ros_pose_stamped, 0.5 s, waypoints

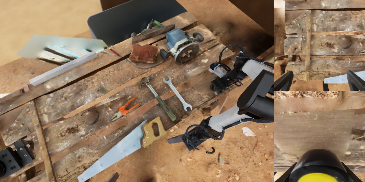R 167 -550 45, 9 1 -100, -1 -100 -2, 68. L 281 351 319, 50 -1 -86, -1 -100 0, 94. Camera 103 23 784, 33 -19 -92, -50 -87 0
right_pose: {position: {x: 0.1666, y: -0.5503, z: 0.0453}, orientation: {x: -0.999, y: 0.007, z: -0.046, w: 0.007}}
right_gripper: {position: 0.0679}
left_pose: {position: {x: 0.2811, y: 0.3512, z: 0.3193}, orientation: {x: 0.965, y: -0.007, z: 0.261, w: 0.002}}
left_gripper: {position: 0.0940}

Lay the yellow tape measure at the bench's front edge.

right_pose: {position: {x: 0.1765, y: -0.5638, z: 0.0273}, orientation: {x: -0.998, y: -0.001, z: -0.061, w: -0.005}}
right_gripper: {position: 0.0420}
